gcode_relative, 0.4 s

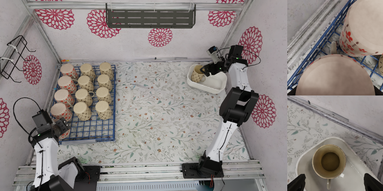R 555 -412 157, 63 30 -72, 47 -88 4, 91. L 210 431 92, 47 32 -82, 60 -80 4, 81. Camera -104 0 913, 52 -2 -85, -3 -100 1

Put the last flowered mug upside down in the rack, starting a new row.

T1 G91 G1 X-0.9 Y0.7 Z0.1 A0.0 B0.0 C-0.1 S91.8
T2 G91 G1 X-0.3 Y-0.1 Z-0.2 A0.0 B0.0 C0.0 S40.8
